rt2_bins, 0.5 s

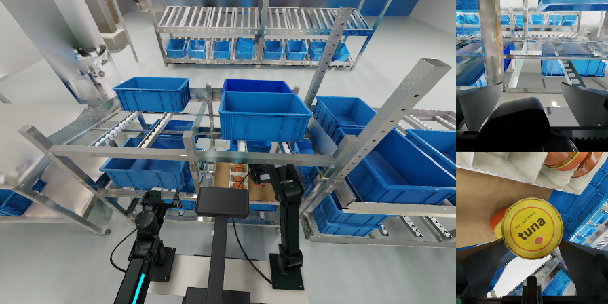R 496 -182 76, 69 -18 -70, 70 43 57, 69. L 245 255 259, 100 -3 -9, 3 100 -1, 84. Camera -113 -30 951, 65 3 -76, 5 -100 0

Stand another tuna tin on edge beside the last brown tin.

0 155 154 143 70 108 170 114 128 128 128 128 128 128 0
